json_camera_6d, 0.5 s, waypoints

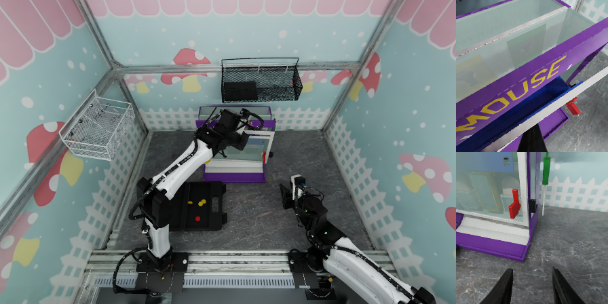R 247 141 799, -23 -59 78, 97 -18 16, 38. L 62 -65 803, 46 -11 88, 81 46 -36, 0. Camera 881, -1 -62 -78
{"right": {"position": [0.247, 0.141, 0.799], "rotation": [-0.049, -0.789, -0.612, 0.971, -0.180, 0.156], "gripper": 0.038}, "left": {"position": [0.062, -0.065, 0.803], "rotation": [0.367, -0.879, -0.306, 0.808, 0.464, -0.363], "gripper": 0.000}}

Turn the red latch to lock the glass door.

{"right": {"position": [0.247, 0.141, 0.799], "rotation": [-0.049, -0.790, -0.612, 0.971, -0.181, 0.156], "gripper": 0.039}, "left": {"position": [0.062, -0.078, 0.801], "rotation": [0.354, -0.872, -0.339, 0.802, 0.470, -0.369], "gripper": 0.000}}
